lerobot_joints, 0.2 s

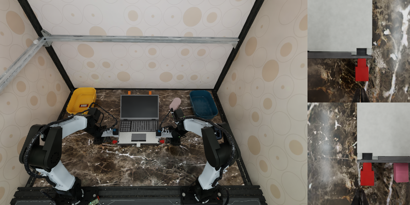R joints 16 99 55 -39 -24 -73, 271 -154 33, -3 42 -91, 100 1 -3, 2. L joints -9 98 55 -43 25 81, 280 192 40, 0 -42 -91, -100 0 0, 3. Camera -129 -50 875, 65 -2 -76, -1 -100 2
{"right_j1.pos": 16.5, "right_j2.pos": 99.1, "right_j3.pos": 54.5, "right_j4.pos": -39.5, "right_j5.pos": -23.9, "right_j6.pos": -72.8, "right_grip.pos": 2, "left_j1.pos": -8.7, "left_j2.pos": 98.0, "left_j3.pos": 55.0, "left_j4.pos": -42.9, "left_j5.pos": 24.5, "left_j6.pos": 80.6, "left_grip.pos": 3}

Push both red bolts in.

{"right_j1.pos": 18.3, "right_j2.pos": 99.9, "right_j3.pos": 54.6, "right_j4.pos": -36.2, "right_j5.pos": -23.0, "right_j6.pos": -70.4, "right_grip.pos": 2, "left_j1.pos": -11.2, "left_j2.pos": 98.5, "left_j3.pos": 53.7, "left_j4.pos": -39.7, "left_j5.pos": 24.2, "left_j6.pos": 77.6, "left_grip.pos": 3}
